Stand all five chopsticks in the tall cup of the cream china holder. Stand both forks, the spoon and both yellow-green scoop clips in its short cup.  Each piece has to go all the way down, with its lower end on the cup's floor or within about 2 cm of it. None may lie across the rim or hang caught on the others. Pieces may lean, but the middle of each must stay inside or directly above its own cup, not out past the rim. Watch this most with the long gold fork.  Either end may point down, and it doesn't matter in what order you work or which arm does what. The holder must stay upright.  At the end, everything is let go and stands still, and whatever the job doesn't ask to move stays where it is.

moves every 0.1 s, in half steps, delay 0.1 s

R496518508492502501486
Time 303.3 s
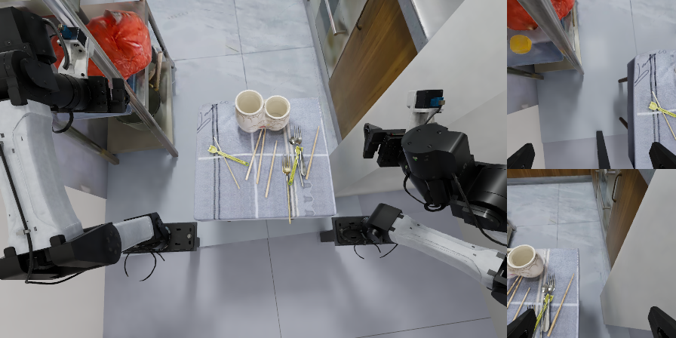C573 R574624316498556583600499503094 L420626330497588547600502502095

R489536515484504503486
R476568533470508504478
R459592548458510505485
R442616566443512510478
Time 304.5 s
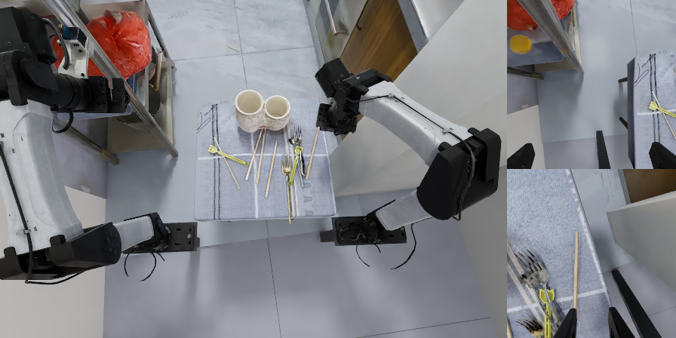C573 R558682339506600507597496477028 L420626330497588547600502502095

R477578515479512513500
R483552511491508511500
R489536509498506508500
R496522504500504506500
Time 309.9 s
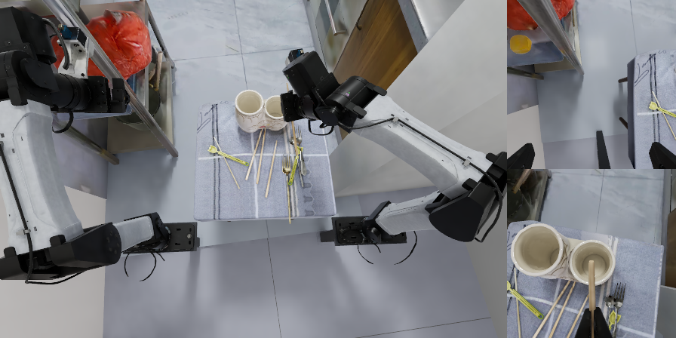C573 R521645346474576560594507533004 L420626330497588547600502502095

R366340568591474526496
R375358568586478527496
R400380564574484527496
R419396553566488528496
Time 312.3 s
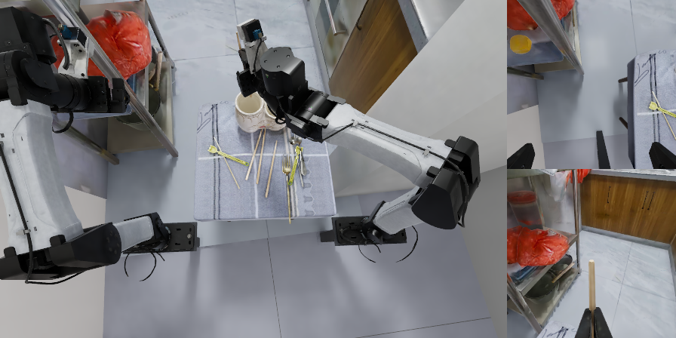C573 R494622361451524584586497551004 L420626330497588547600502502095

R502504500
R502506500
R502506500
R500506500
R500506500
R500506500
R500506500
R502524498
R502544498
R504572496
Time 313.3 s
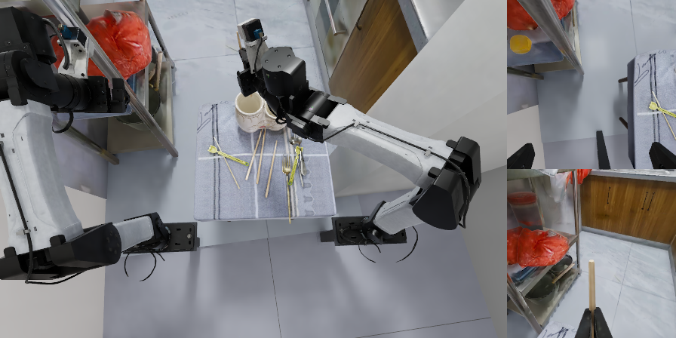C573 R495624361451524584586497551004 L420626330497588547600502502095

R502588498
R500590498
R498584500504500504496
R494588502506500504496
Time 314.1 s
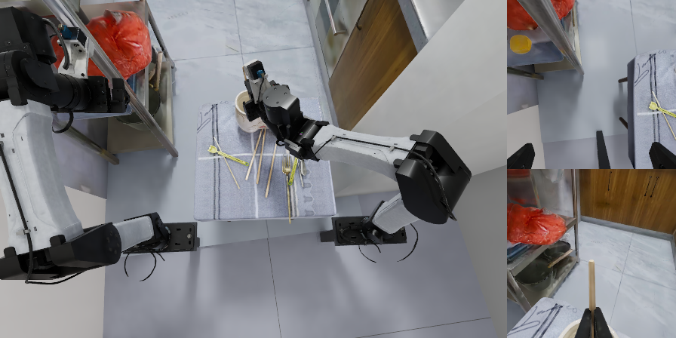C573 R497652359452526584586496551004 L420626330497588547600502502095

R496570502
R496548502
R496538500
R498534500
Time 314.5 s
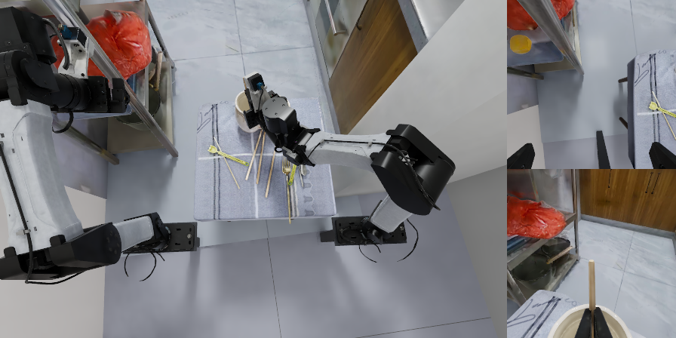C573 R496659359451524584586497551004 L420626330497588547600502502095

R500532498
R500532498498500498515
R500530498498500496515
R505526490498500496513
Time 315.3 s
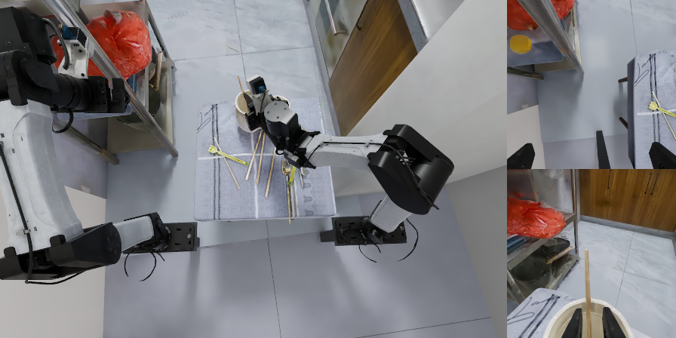C573 R498659357451524584586496551019 L420626330497588547600502502095

R509494452502456462500
R506516442503444448500
R506536436502438438500
R502552428500432430500
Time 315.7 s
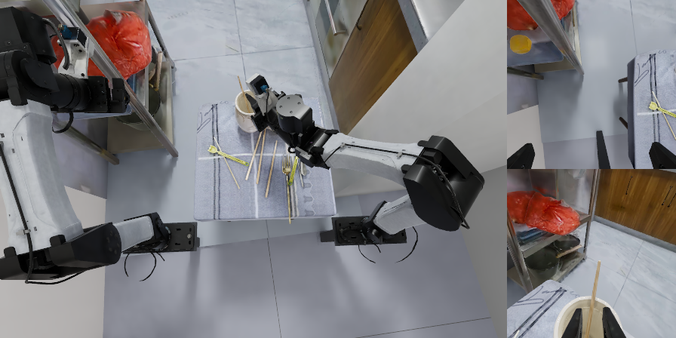C573 R499651351438529573571481567019 L420626330497588547600502502095

R501558422500428428500
R497558422500426430505
R495548424502424434505
R497548422504424436500
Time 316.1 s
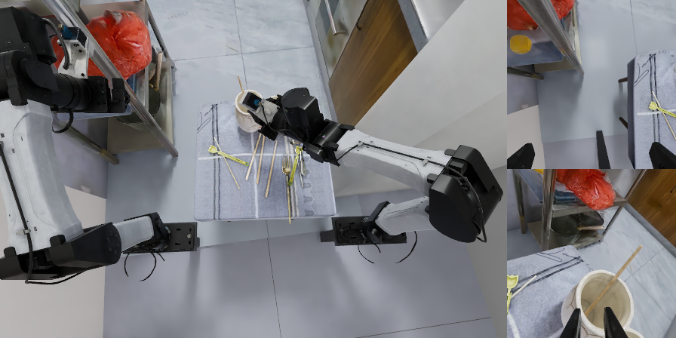C573 R499656341431550552538463585023 L420626330497588547600502502095

R501552422502424436500
R503558420502426436500
R503564420500426434500
R505580420498426432500
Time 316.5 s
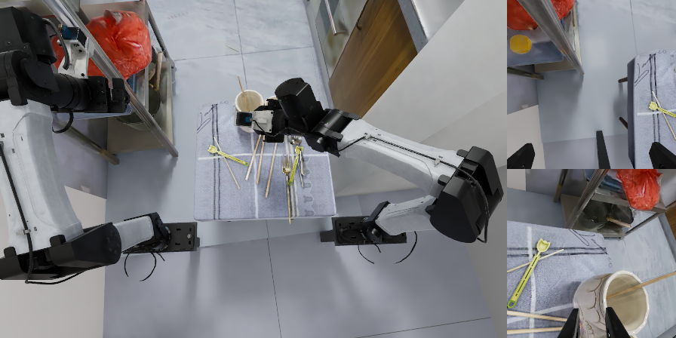C573 R499657334433566534499453588023 L420626330497588547600502502095

R505592414496424430500
R509596414496424430500
R513594417496424430500
R515594423496426430500
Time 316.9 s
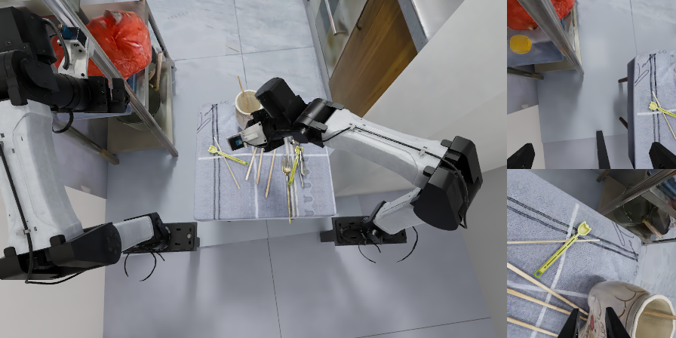C573 R496666324447583515456458579023 L420626330497588547600502502095

R520594429498428430500
R526600436498428430500
R530602442499428428500
R533600452498434432500
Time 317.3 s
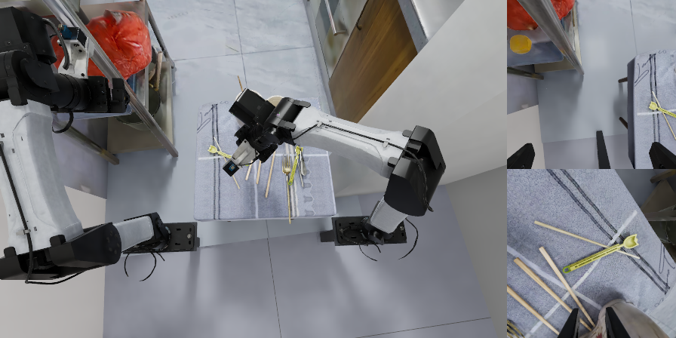C573 R495676317470595504423473558023 L420626330497588547600502502095

R535598458498438436500
R538590466497450446500
R538582474497458454500
R535570480494472466500
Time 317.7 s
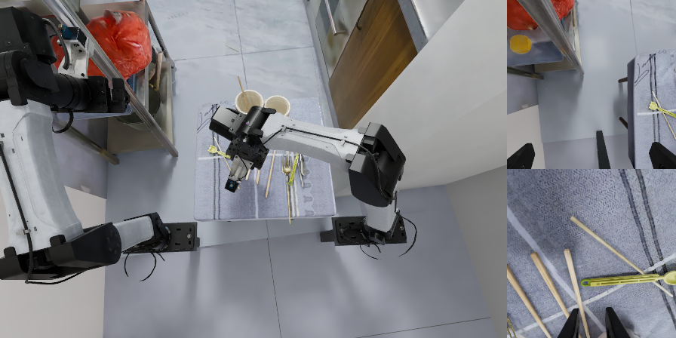C573 R495687313491600502407490536023 L420626330497588547600502502095

R531560482494482474500
R527546484493488480500
R523538481491490483500
R523536479491492483500
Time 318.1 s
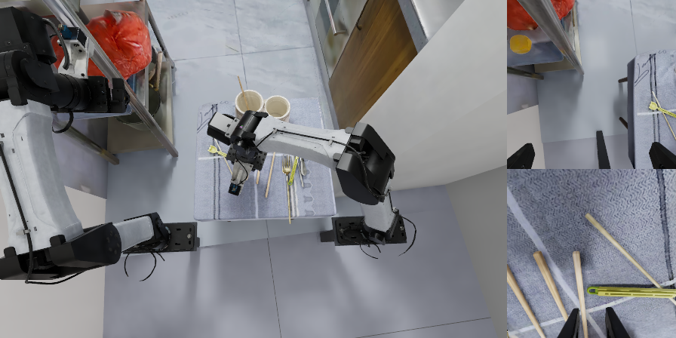C573 R497690314495600503405494532023 L420626330497588547600502502095

R523536479491492483500
R523536479491494483500
R523536479491494483500
R521532479491494485500
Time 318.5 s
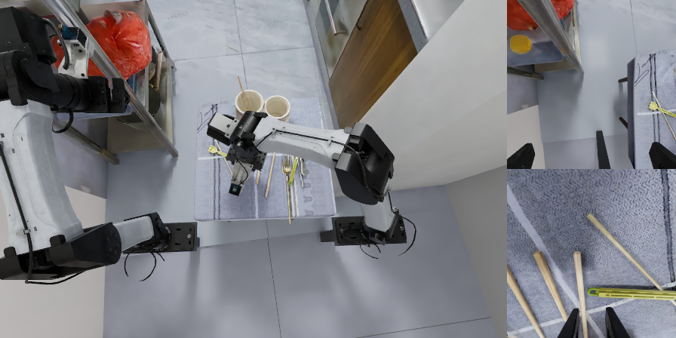C573 R497692313497600502405496530023 L420626330497588547600502502095

R519522483493496490500
R517510489494498494500
R510504493
R504500494
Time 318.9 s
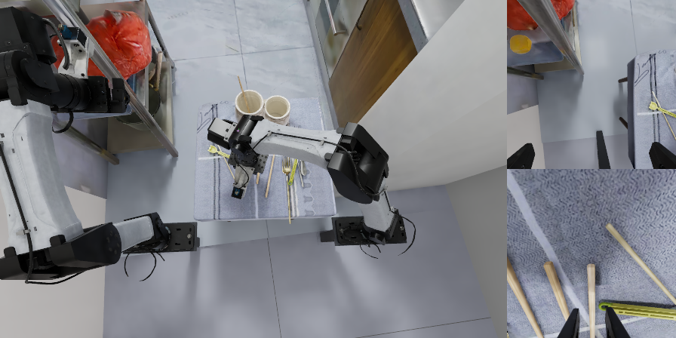C573 R499695312501600500404501529023 L420626330497588547600502502095

hold
hold
hold
hold
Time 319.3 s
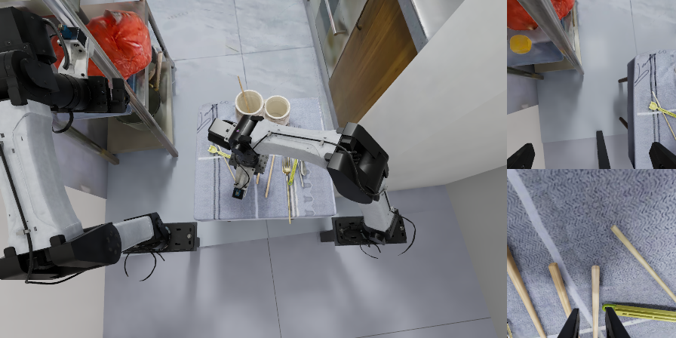C573 R499695311502600499404502528023 L420626330497588547600502502095

hold
hold
R496508498
R492516496
R492516498
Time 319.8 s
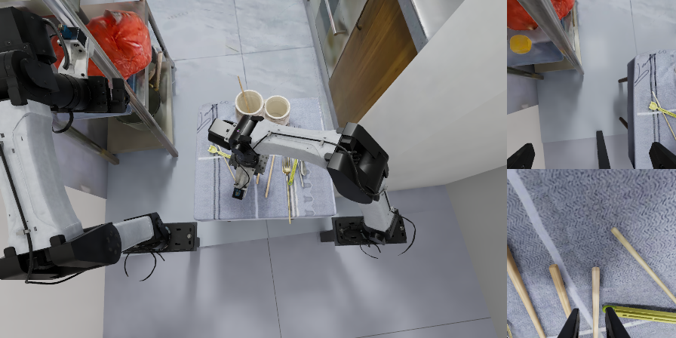C573 R500695311502600499404502528023 L420626330497588547600502502095

R490522499
R490524501
R492524501
R490524503
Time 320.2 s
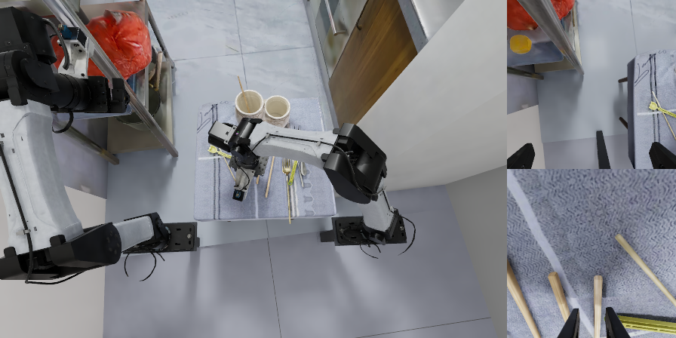C573 R500698310503600498404503528023 L420626330497588547600502502095

R490522503
R490520503
R490518503
R490514503
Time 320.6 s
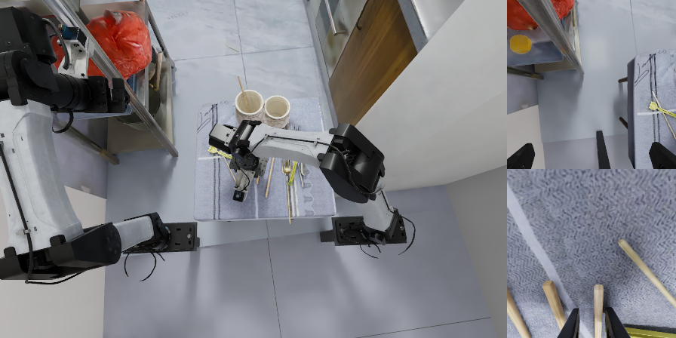C573 R500701310503600498404503528023 L420626330497588547600502502095

R490510503
R490508503
R490510503
R490510503
R490510503
R490508503
R490510503
R490512503502502504476
R490514503502502504476
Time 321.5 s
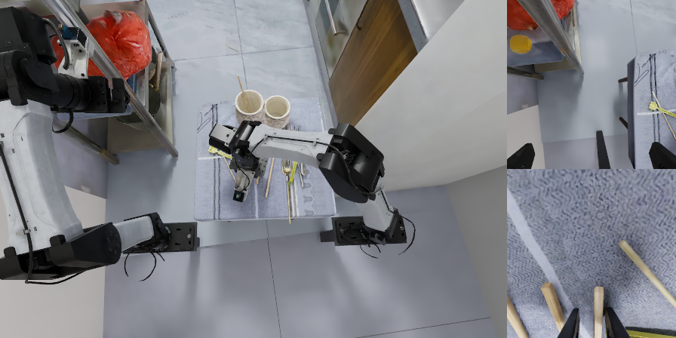C573 R499701310502600499404502528009 L420626330497588547600502502095

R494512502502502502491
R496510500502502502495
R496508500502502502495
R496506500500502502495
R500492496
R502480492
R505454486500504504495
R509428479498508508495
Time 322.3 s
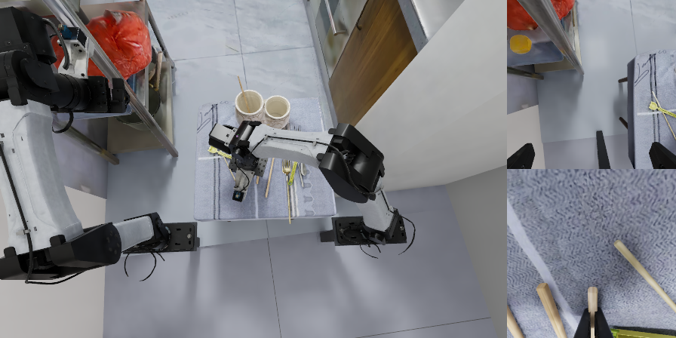C573 R499701310502600498404502528005 L420626330497588547600502502095

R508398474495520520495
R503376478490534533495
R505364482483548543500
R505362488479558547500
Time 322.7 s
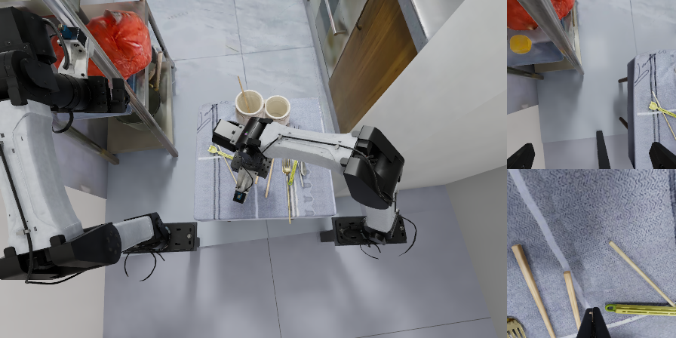C573 R500686305489599494407492536004 L420626330497588547600502502095

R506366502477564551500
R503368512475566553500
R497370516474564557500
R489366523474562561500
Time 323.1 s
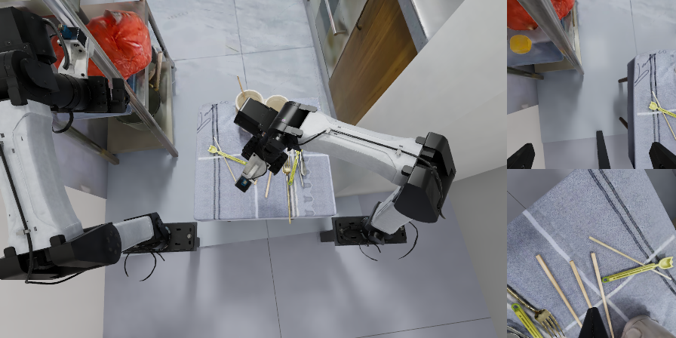C573 R503667305465593491426479564000 L420626330497588547600502502095

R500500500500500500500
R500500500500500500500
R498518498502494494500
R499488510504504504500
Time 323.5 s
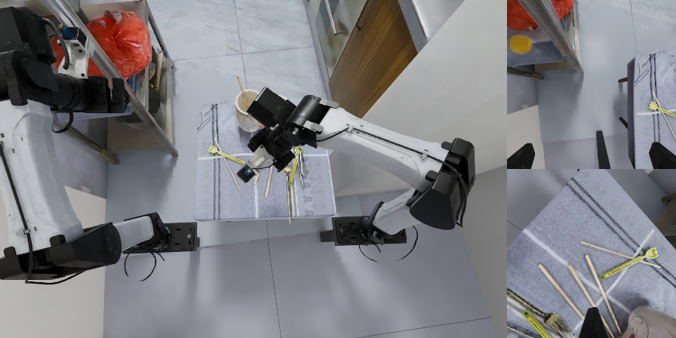C573 R504666305462592488431481570000 L420626330497588547600502502095

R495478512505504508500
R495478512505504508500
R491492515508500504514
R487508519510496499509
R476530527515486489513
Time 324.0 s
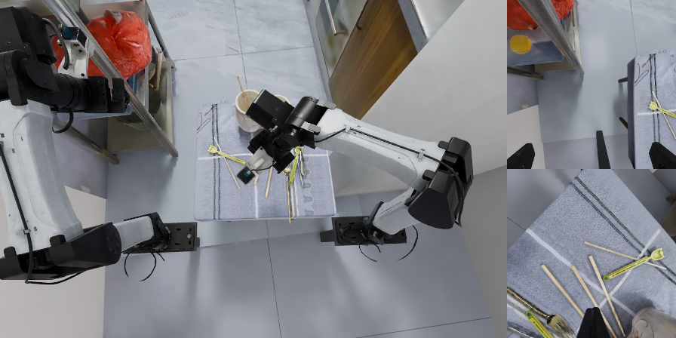C573 R504666305462592488431481570010 L420626330497588547600502502095

R468552534519478479506
R459562542526468470513
R460562538530460462509
R468558536530460462509
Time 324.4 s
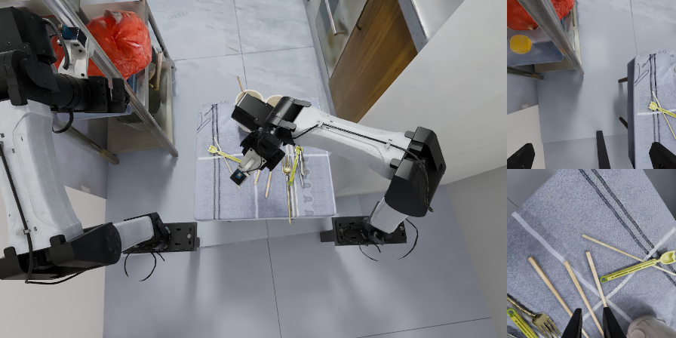C573 R499676309477597491420487559023 L420626330497588547600502502095

R478560533528462462505
R492562526524470467500
R501562522520476473500
R501546516515484485500
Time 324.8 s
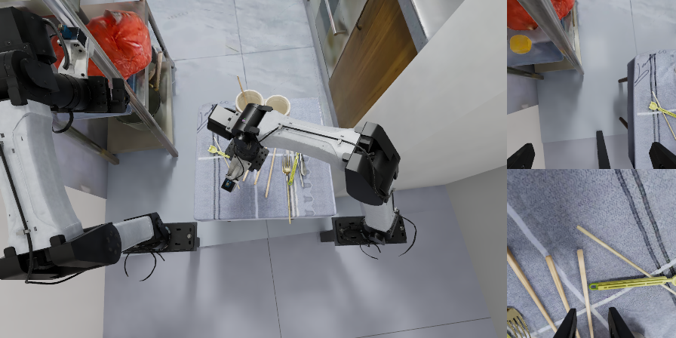C573 R496687312495600498410496544028 L420626330497588547600502502095

R497534516510490493500
R493518514508496499500
R495516510506496498500
R498516508504498498500
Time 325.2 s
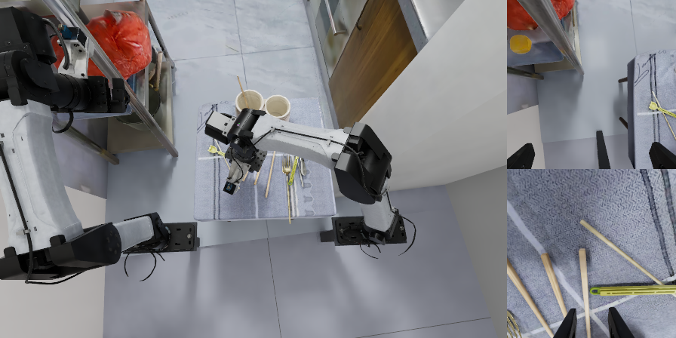C573 R496689313496600500409497541028 L420626330497588547600502502095

R500516506504498496500
R498514506
R498514506
R498512504
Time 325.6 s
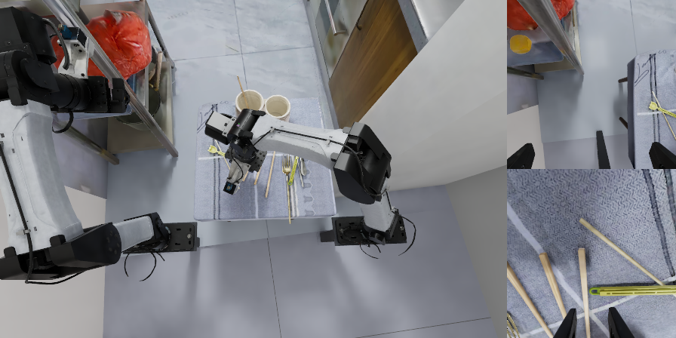C573 R496690313498600501409498541028 L420626330497588547600502502095

R496504502
R496498502
R498498502
R498498502
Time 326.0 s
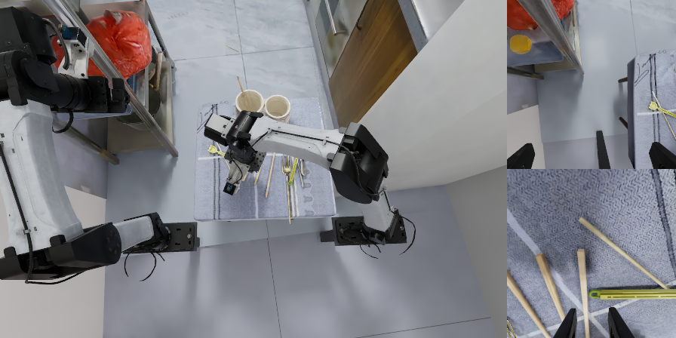C573 R496691313498600502409498540028 L420626330497588547600502502095

hold
R500502494498498500500
R503506486496498498500
R505514478496496496500
R508522472494496496500
R509534477494498496500
R509536487494500496500
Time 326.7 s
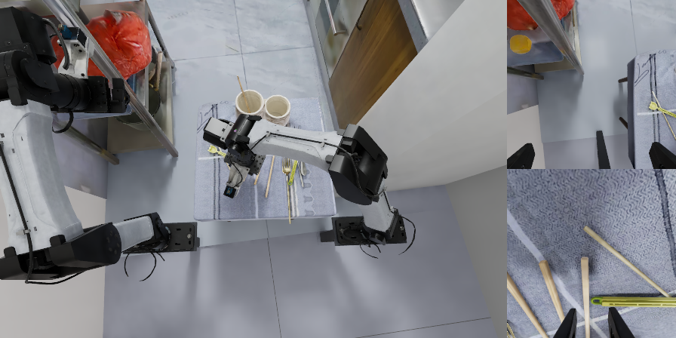C573 R497693311500600501408500538028 L420626330497588547600502502095

R504528494
R502526496
R502524496
R502526494
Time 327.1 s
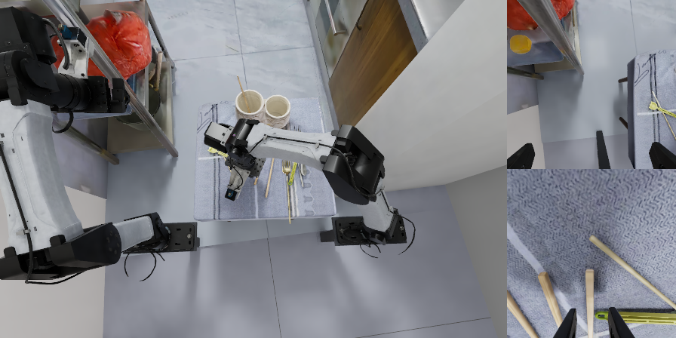C573 R497697311501600501408500538028 L420626330497588547600502502095

R504526494
R504526494
R504522494
R504520494
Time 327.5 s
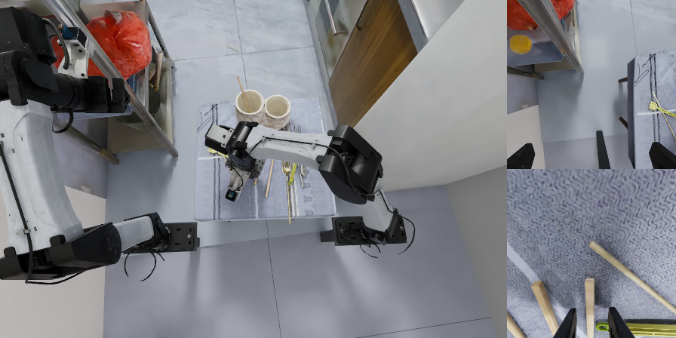C573 R497700311501600501408500538028 L420626330497588547600502502095

R504514494
R504512494
R504508494
R504508494
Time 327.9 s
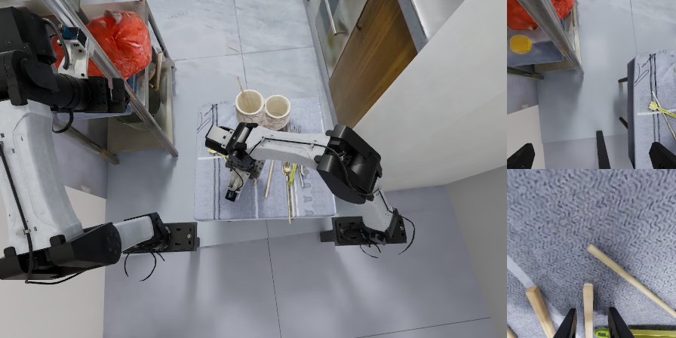C573 R496701311500600501408500538028 L420626330497588547600502502095

R506508494
R506508494
R506508494
R506508494
R506508494
R504510494496502500471
R504512494496502500471
R504510496498502500488
